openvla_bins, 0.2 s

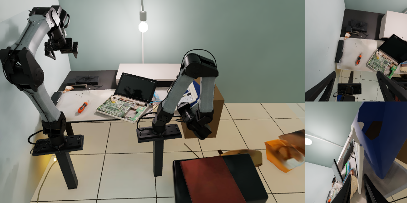R 162 22 1156, -11 -44 89, 50 75 43, 28. L -414 -213 1032, -8 45 89, 98 -10 14, 95. Camera 725, 0 -82 -57

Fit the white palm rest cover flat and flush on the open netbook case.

128 128 129 128 129 129 0 128 128 128 128 128 128 255
